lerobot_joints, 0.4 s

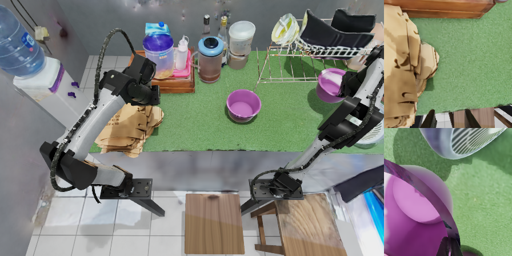R joints -40 111 116 -82 -6 65, 326 -557 207, 23 -5 -97, -95 23 -23, 5. L joints -28 78 83 -69 -5 -27, 281 179 245, 44 -13 -89, -2 -99 13, 30. Camera -187 14 901, 47 2 -88, 1 -100 -2
{"right_j1.pos": -39.8, "right_j2.pos": 111.5, "right_j3.pos": 115.5, "right_j4.pos": -81.8, "right_j5.pos": -6.0, "right_j6.pos": 64.6, "right_grip.pos": 5, "left_j1.pos": -28.1, "left_j2.pos": 77.7, "left_j3.pos": 83.1, "left_j4.pos": -68.7, "left_j5.pos": -5.4, "left_j6.pos": -27.2, "left_grip.pos": 33}

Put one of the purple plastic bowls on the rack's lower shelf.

{"right_j1.pos": -41.3, "right_j2.pos": 113.3, "right_j3.pos": 119.4, "right_j4.pos": -82.3, "right_j5.pos": -7.0, "right_j6.pos": 63.6, "right_grip.pos": 0, "left_j1.pos": -28.1, "left_j2.pos": 77.7, "left_j3.pos": 83.1, "left_j4.pos": -68.7, "left_j5.pos": -5.4, "left_j6.pos": -27.2, "left_grip.pos": 32}
